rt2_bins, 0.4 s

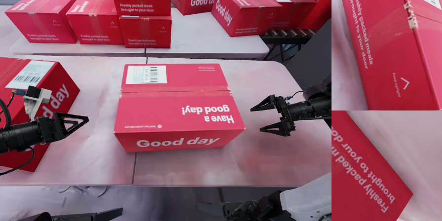R 297 -388 116, 16 68 -72, -60 -51 -62, 93. L 274 234 188, 54 -68 -50, -25 -70 67, 94. Camera 69 -4 555, 54 -6 -84, -6 -100 3

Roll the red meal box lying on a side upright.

0 128 128 128 129 129 128 1 129 129 128 129 128 129 1
